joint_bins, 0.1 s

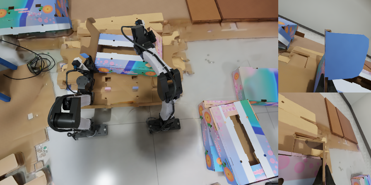R joints 19 106 89 -19 48 -21, 512 -188 256, 75 -52 -40, -12 -71 70, 3. L joints -7 84 19 74 -2 -24, 389 192 232, 98 -7 16, -13 -90 41, 3. Camera -151 -29 1017, 36 -6 -93, -8 -100 3

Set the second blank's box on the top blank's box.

128 128 128 128 128 128 0 128 128 128 128 128 128 0
